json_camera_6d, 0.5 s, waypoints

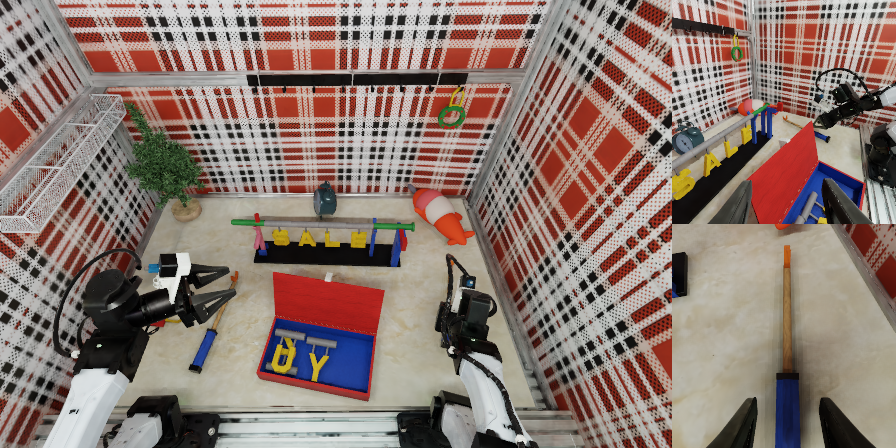R 309 229 865, 18 -8 98, 97 20 -16, 44. L -219 115 649, 91 -30 30, 42 67 -61, 52. Camera 882, 0 -65 -76
{"right": {"position": [0.309, 0.229, 0.865], "rotation": [0.182, -0.976, -0.115, 0.967, 0.199, -0.159], "gripper": 0.044}, "left": {"position": [-0.219, 0.115, 0.649], "rotation": [0.015, -0.682, -0.731, 0.419, 0.668, -0.615], "gripper": 0.052}}

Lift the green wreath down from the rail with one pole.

{"right": {"position": [0.309, 0.229, 0.865], "rotation": [0.183, -0.976, -0.115, 0.967, 0.200, -0.159], "gripper": 0.045}, "left": {"position": [-0.214, 0.124, 0.606], "rotation": [-0.074, -0.610, -0.789, 0.256, 0.753, -0.606], "gripper": 0.052}}
